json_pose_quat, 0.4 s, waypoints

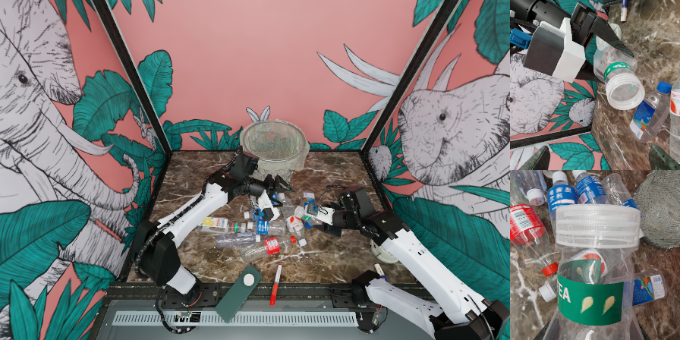R 214 -150 192, 41 51 -76, 91 -29 30, 51. L 252 -31 276, -7 -91 -41, -15 41 -90, 73. Camera -134 71 877, 65 0 -76, 0 -100 0
{"right": {"position": [0.214, -0.150, 0.192], "rotation": [0.071, -0.726, -0.593, -0.341], "gripper": 0.051}, "left": {"position": [0.252, -0.031, 0.276], "rotation": [0.068, 0.044, -0.838, 0.539], "gripper": 0.073}}

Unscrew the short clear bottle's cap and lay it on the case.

{"right": {"position": [0.218, -0.143, 0.210], "rotation": [0.077, -0.710, -0.593, -0.371], "gripper": 0.009}, "left": {"position": [0.239, -0.030, 0.262], "rotation": [0.102, 0.036, -0.846, 0.522], "gripper": 0.072}}
